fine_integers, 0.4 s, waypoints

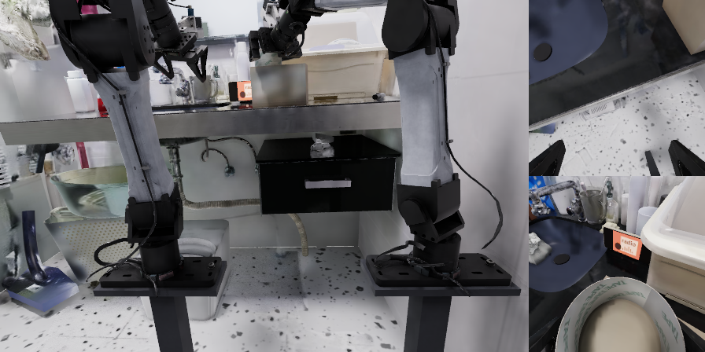R 429 47 874, 83 44 -35, 47 -88 1, 94. L 290 242 828, 62 -9 -78, -33 -93 -16, 94. Camera -406 6 760, 96 8 -27, 7 -100 -6
42947,4718,87391,-23005,-5825,-16070,9374,29013,24176,82760,-28676,5782,-10273,9419

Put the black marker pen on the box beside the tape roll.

37938,-355,89254,-23612,-4942,-16149,9460,29021,24186,82785,-28662,5777,-10287,9460
